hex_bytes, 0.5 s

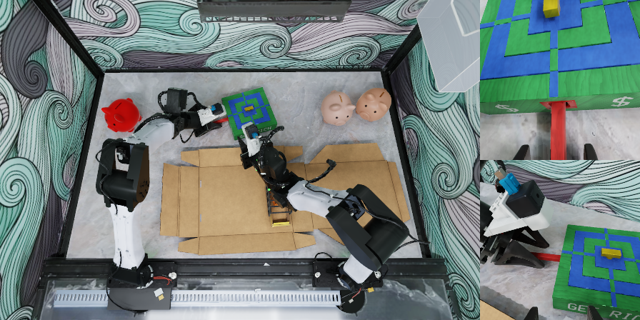R 14 772 364, -44 31 84, 89 0 46, 33. L -88 866 472, 68 64 36, 31 19 -93, 36. Camera 893, 0 94 35, 100 0 0

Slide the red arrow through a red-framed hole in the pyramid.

800800800800800800A856CA85468A68D8A56AC7DB
